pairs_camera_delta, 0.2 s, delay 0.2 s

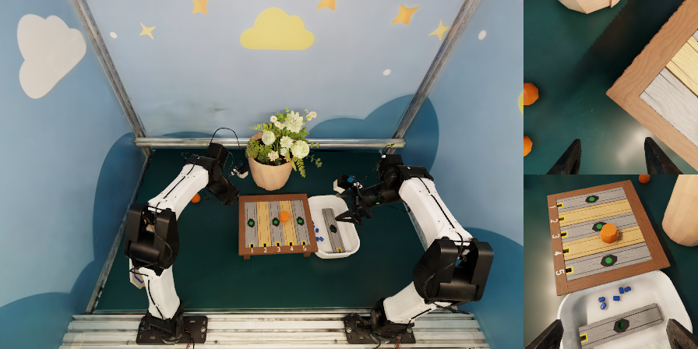R 250 102 809, -70 34 63, 20 -75 63, 91. L -114 79 920, 27 42 87, 69 54 -48, 53. Camera 890, 2 -64 -77

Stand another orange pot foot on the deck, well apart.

R: position x=+0 y=+0 z=+0 rotation rx=+0.1 ry=+0.0 rz=+0.0 grip=+1 | L: position x=-52 y=-18 z=+6 rotation rx=+2.4 ry=-4.7 rz=-6.4 grip=+1
